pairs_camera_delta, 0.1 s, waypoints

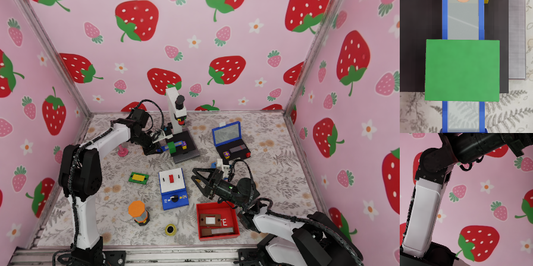R -14 148 750, -88 -40 24, -12 69 71, 46. L -185 76 984, 45 42 79, 37 72 -59, 26. Camera 884, -1 -64 -77

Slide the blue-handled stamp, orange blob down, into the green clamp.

R: position x=+0 y=+1 z=+0 rotation rx=+0.0 ry=+0.2 rz=+0.3 grip=+1 | L: position x=+23 y=-6 z=+8 rotation rx=+0.8 ry=+1.7 rz=+0.4 grip=-11
